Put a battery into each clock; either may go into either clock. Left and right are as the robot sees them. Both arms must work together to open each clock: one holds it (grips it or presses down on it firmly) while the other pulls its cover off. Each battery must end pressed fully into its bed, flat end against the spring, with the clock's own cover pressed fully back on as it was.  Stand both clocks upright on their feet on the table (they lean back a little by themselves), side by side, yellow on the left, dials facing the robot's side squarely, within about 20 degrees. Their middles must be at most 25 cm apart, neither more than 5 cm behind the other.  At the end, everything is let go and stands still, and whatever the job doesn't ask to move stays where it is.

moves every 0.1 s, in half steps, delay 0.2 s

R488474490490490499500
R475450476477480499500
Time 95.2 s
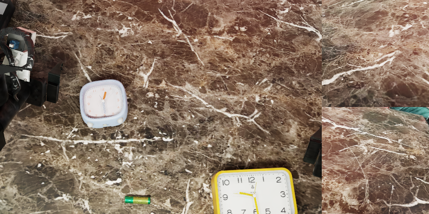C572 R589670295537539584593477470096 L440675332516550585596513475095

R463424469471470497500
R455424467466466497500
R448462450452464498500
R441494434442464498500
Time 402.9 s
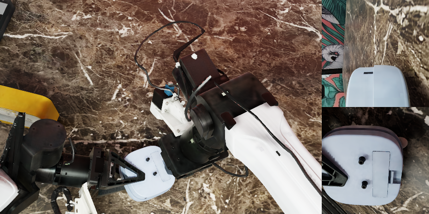C572 R504665275462590479582543539011 L492678270594532492467593484038

R502484501 L497512500496498505490
R500484503 L497512500495498506490
R500486503 L497512500496498505490
R502488501 L497512500495496506490
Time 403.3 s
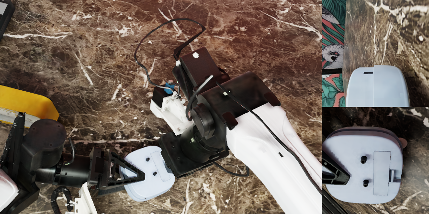C572 R505665275462590480582543539011 L492678270594532492467593484038

R500488503 L497512500495496506490
R500488503 L496512502495496506490
R499488502 L497512500496498505490
R499488502 L497512500495498506490
R502488501 L497512500496498505490
R500488503 L497512500495496506490
R500488503 L496512502495496506490
R502488501 L496512502495496506490
R525474495514506493540 L497500500495498506490
R550458487524514487540 L496488499495498506490
R547462488523514488540 L496490499496498505490
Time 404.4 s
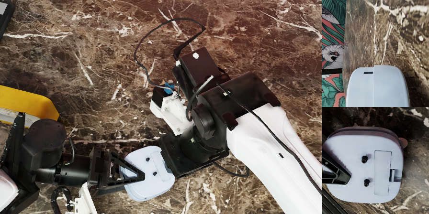C572 R505664275463591481582542539030 L492678270594532491467593484038

R557462488529516485540 L496480502
R566472493530520481537 L499466504
R559490492520518483517 L500468506
R564484496524520481500 L503454505495494503490
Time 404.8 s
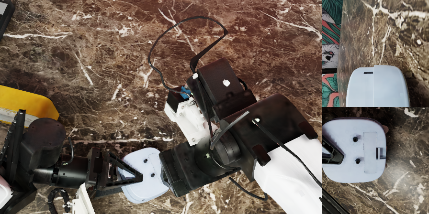C572 R513657271468595495587531539092 L491677268593536491463590479038

R572482496528522479500 L505442510486490507490
R562492495523518483500 L510442513492490504490
R571484497527520481500 L513438516488488505490
R575484498528524479500 L520428520486486507490
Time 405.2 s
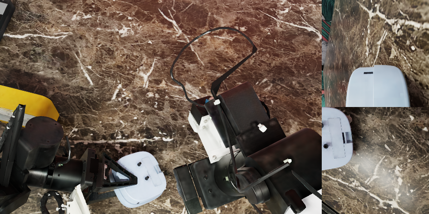C572 R522653267476597508592520534095 L487675267589544490455583467038

R564494499523520483500 L520432520492488501490
R569488499527522481500 L520424522492486501490
R577486499531522479500 L521416525489486501490
R565492500524520481500 L526418528497490495490
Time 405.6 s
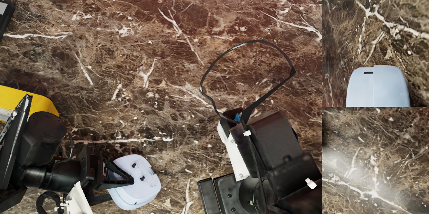C572 R530650265484597521595510528095 L486673266584554489448571452038

R543492508518514489500 L527410530495488496490
R521500515509508492500 L525410532493486499490
R514508512505506494500 L528398545492482501490
R511508512504504495500 L528394553490482499490
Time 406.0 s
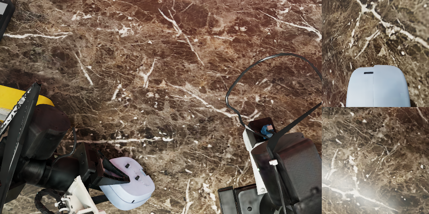C572 R537648264491595530597502523095 L484670265576563487444554437038

R509508511503504497500 L523404556487480502490
R508508509 L520420559485480505490
R507508511 L517432564485480508490
R507508511 L517436567485480508490
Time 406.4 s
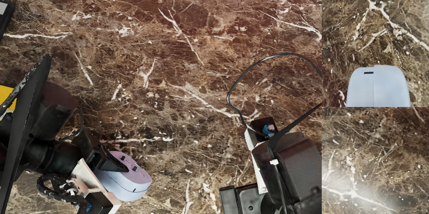C572 R538648264492595530597501522095 L484661270567572483446532422038

R507508511 L517438570485480508490
R507508511 L519442571488480508490
R507508511 L517448572487480510490
R506508508 L517452572488480511490
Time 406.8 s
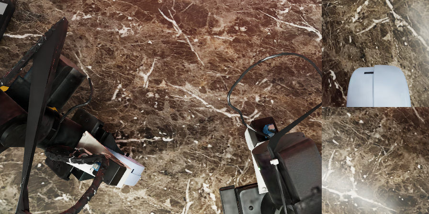C572 R538648265492595530597501522095 L482659276558578478452511413038

R505508507 L518458575488480511490
R502504504 L516464574490480512490
R502502504 L517480564490480512490
L519490555492482512490
